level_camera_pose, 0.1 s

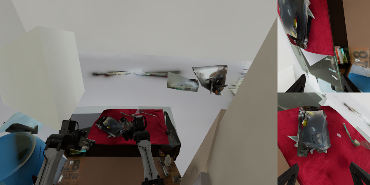R -81 778 610, -52 57 64, 63 -25 74, 93. L -345 760 511, 13 80 58, -25 59 -77, 62. Camera 1103, 0 61 79, 100 0 0
R480694402448557564563475574093 L414690378513580558475559423062

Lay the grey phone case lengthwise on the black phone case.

R480692401446554565563474573095
